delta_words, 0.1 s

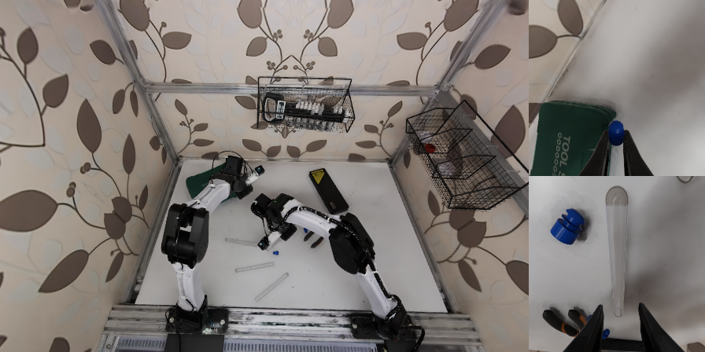R 69 880 413, 16 98 15, -67 -1 75, 35. L -85 799 589, 27 80 53, 54 33 -77, 14. Camera 918, -1 78 63, 100 1 0

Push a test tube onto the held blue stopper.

R right 2 down 15 away 1 cw 1 open 1 L away 1 tipaway 0 close 14
